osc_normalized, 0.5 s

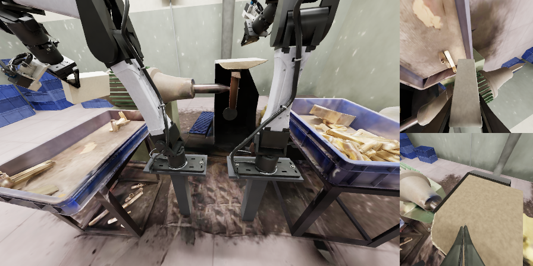R 443 -111 724, 72 45 -53, 52 -85 -1, 0. L 115 538 632, 44 29 -85, 19 89 41, 36. Camera -321 11 703, 83 13 -54, 11 -99 -6

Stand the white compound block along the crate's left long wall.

[0.000, 0.000, 0.000, 0.000, 0.000, 0.000, 1.00, -0.157, 0.172, -0.324, -0.234, 0.005, 0.142, 1.00]
